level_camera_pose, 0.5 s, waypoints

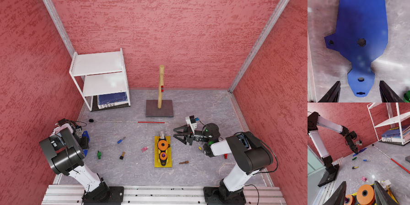R 124 734 386, -99 0 14, 13 41 90, 46. L -426 879 351, -2 100 0, 97 1 23, 62. Camera 901, 1 77 63, 100 -1 0
R531683346401500514513541590046 L393720338498600500597501523062

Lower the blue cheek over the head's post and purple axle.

L395722337499600500597501523062
